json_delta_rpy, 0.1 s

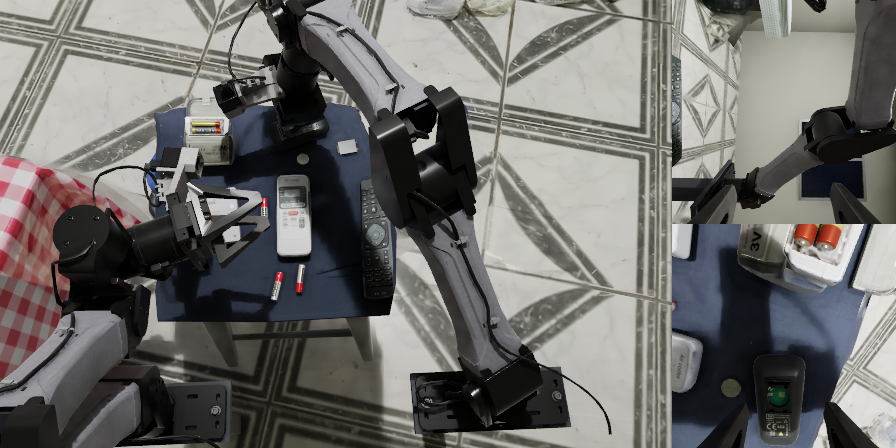R 431 43 52, -3 27 -96, 95 30 6, 55. L 216 67 185, 30 -96 -1, 2 0 100, 66. Camera -43 -28 814, 36 0 -93, -4 -100 -1

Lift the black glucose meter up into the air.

{"right": {"grip": 0.61}}
